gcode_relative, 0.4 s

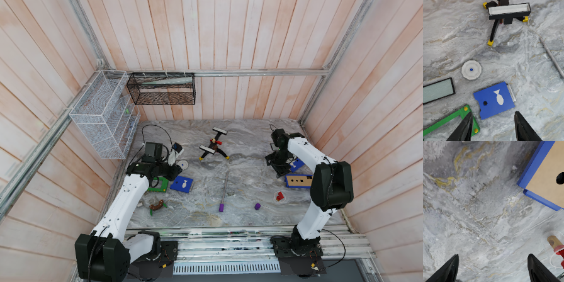R 326 -266 83, -1 2 -100, -92 -39 0, 76. L 299 213 177, 49 -35 -79, -58 -81 0, 47. Camera -117 59 880, 63 -1 -78, -2 -100 0

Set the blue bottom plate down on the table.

T1 G91 G1 X-8.0 Y-58.1 Z3.5 A-0.5 B-0.1 C-10.6 S87.3
